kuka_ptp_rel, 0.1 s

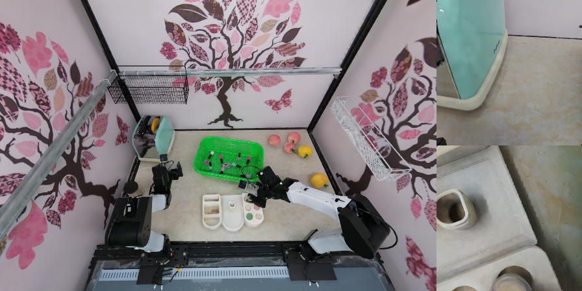R joints 36 81 42 -26 -18 -31, 222 -81 68, 16 49 -86, 95 -32 0, 27. L joints 0 86 22 44 -4 -1, 392 323 118, 94 9 -32, 10 -100 0, 94. Camera -132 65 887, 64 0 -76, -1 -100 -1

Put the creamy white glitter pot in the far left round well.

R: PTP_REL {A1 0.00, A2 -0.02, A3 0.03, A4 -0.09, A5 0.00, A6 0.00}
R: GRIP(19.8)
